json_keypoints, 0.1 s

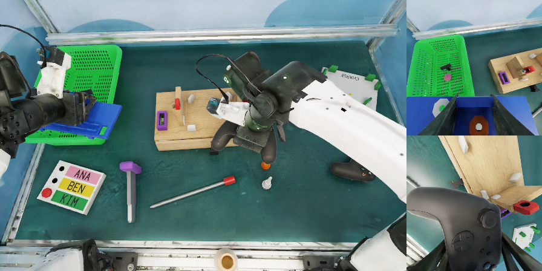R 307 -79 160, 27 6 -96, 90 -37 23, 72. L 343 317 246, 73 -14 -67, -19 -98 0, 52. Camera 2 6 708, 47 5 -88, 2 -100 -5
{"right": {"points": [274.9, -86.5, 275.6, 265.1, -62.2, 149.8, 348.4, -96.1, 170.6]}, "left": {"points": [256.0, 334.2, 326.7, 336.6, 282.1, 246.2, 350.0, 352.8, 246.0]}}

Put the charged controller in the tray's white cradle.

{"right": {"points": [285.6, -57.9, 283.6, 282.6, -26.0, 161.0, 359.0, -44.2, 181.3]}, "left": {"points": [255.9, 334.1, 326.7, 337.1, 284.9, 246.3, 349.4, 349.5, 246.1]}}
